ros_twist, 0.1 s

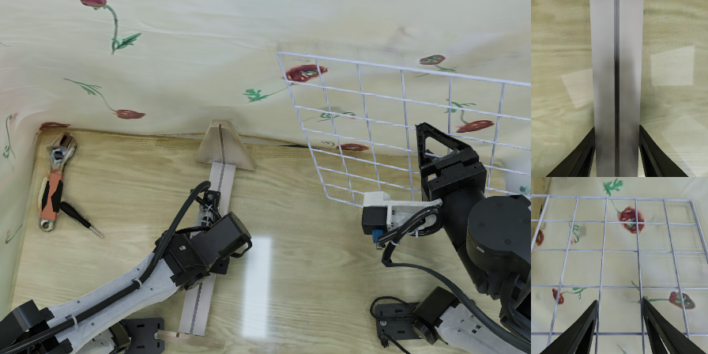R 232 -209 447, 91 19 -37, 32 28 91, 55. L 165 114 57, 25 -4 -97, -21 -98 -1, 50. Camera 50 7 1063, 24 -1 -97, -6 -100 0

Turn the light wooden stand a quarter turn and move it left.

right_twist: {linear: {x: 0.007, y: 0.010, z: -0.089}, angular: {x: 0.15, y: 0.19, z: 0.08}}
right_gripper: {position: 0.014}
left_twist: {linear: {x: -0.011, y: 0.030, z: 0.002}, angular: {x: 0.01, y: -0.03, z: 0.25}}
left_gripper: {position: 0.008}
